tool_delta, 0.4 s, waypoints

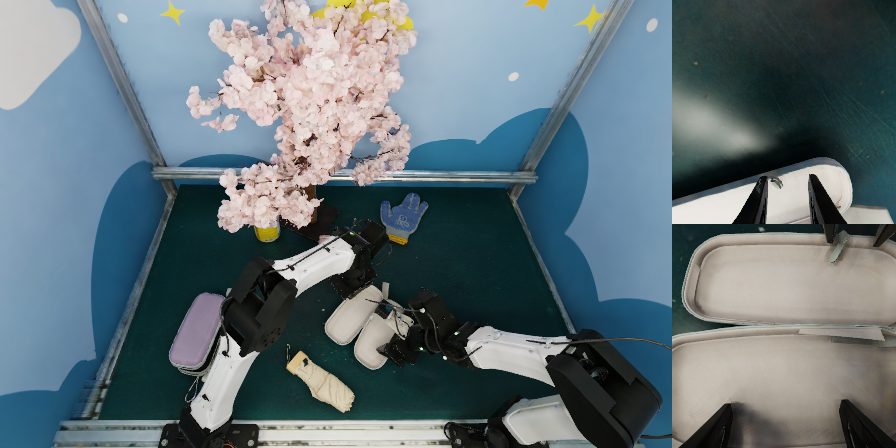R 156 872 349, -52 79 32, 54 1 84, 79. L 73 851 467, 9 99 14, 80 -16 57, 28. Camera 891, 2 78 63, 100 -3 0

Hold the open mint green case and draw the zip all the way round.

R470494501501491502501 L496503501499499501501
